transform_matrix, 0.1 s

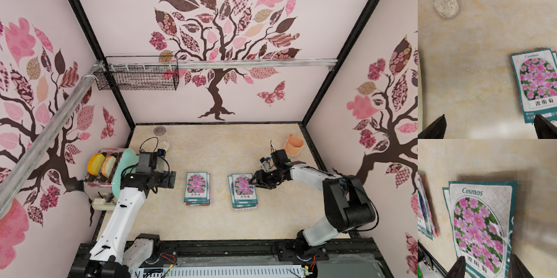R 283 -152 50, 12 62 -78, -1 -78 -62, 48. L 268 270 165, 55 -10 -83, -18 -98 1, 91. Camera -129 73 881, 65 -1 -76, -2 -100 -1
right matrix: 0.993 -0.014 0.116 0.283 -0.082 -0.784 0.615 -0.152 0.082 -0.620 -0.780 0.050; gripper: 0.048
left matrix: 0.817 -0.178 0.549 0.268 -0.145 -0.984 -0.104 0.270 0.559 0.006 -0.829 0.165; gripper: 0.091

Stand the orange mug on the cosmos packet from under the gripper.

right matrix: 0.992 -0.019 0.123 0.279 -0.082 -0.840 0.536 -0.176 0.093 -0.542 -0.835 0.054
left matrix: 0.816 -0.180 0.549 0.268 -0.146 -0.984 -0.104 0.270 0.559 0.005 -0.829 0.165; gripper: 0.092
